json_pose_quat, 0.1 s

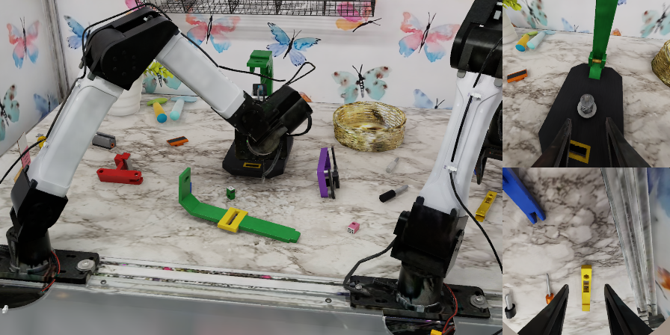R 326 -479 42, -1 1 -100, -43 -90 0, 48. L 394 -13 56, 85 16 -50, 19 -98 0, 43. Camera -722 -154 617, 87 12 -48, 14 -99 0
{"right": {"position": [0.326, -0.479, 0.042], "rotation": [0.003, -0.976, 0.220, 0.005], "gripper": 0.048}, "left": {"position": [0.394, -0.013, 0.056], "rotation": [0.048, -0.862, -0.080, -0.498], "gripper": 0.043}}

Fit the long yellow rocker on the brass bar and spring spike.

{"right": {"position": [0.323, -0.478, 0.042], "rotation": [0.004, -0.975, 0.222, 0.013], "gripper": 0.047}, "left": {"gripper": 0.044}}
